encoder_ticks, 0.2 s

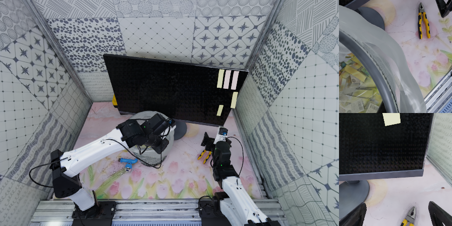R joints 4 48 16 16 11 10, 317 -308 175, 95 -11 -29, -15 -98 -12, 88. L joints -60 98 100 -63 -7 -10, 237 -39 244, 31 -35 -88, -72 -69 2, 10. Camera -103 -76 888, 63 1 -77, 0 -100 -2
2092,2596,2226,2229,2171,2163,88,1370,3160,3183,1327,1971,1930,10

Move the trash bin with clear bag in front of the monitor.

2092,2596,2226,2229,2171,2163,88,1376,3155,3170,1326,1964,1930,0
